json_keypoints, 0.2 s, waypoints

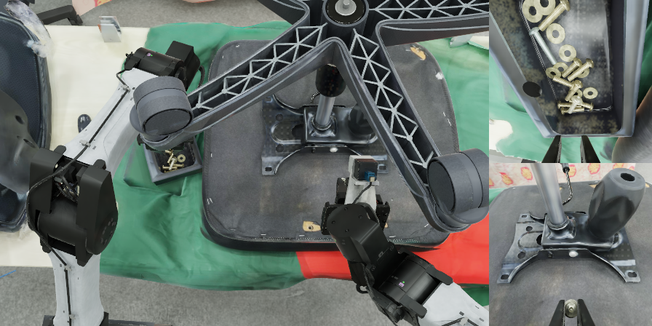R 294 -126 160, 84 9 -53, 7 -100 -4, 13. L 371 207 76, -15 7 -99, 12 -99 -9, 18. Camera 62 37 909, 33 2 -94, 7 -100 0
{"right": {"points": [193.3, -136.4, 223.9, 293.1, -109.8, 160.7, 295.5, -142.2, 159.3]}, "left": {"points": [388.5, 198.4, 194.6, 373.4, 188.3, 74.5, 368.7, 226.3, 78.0]}}

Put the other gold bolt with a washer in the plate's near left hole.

{"right": {"points": [205.3, -158.0, 235.3, 300.2, -161.4, 160.8, 295.6, -186.6, 160.5]}, "left": {"points": [388.5, 184.9, 177.1, 374.5, 185.2, 56.4, 379.7, 223.2, 62.1]}}
